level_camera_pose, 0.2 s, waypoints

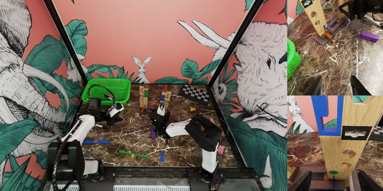R 134 770 516, 23 26 94, 97 0 -24, 78. L -147 723 429, 67 64 38, 43 9 -90, 48. Camera 879, 1 77 64, 100 -1 0
R534692379523526594597500476078 L463681357567564538543509410048

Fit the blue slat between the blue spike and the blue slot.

R535688376524524594597504474079 L455689350555578530534512407048
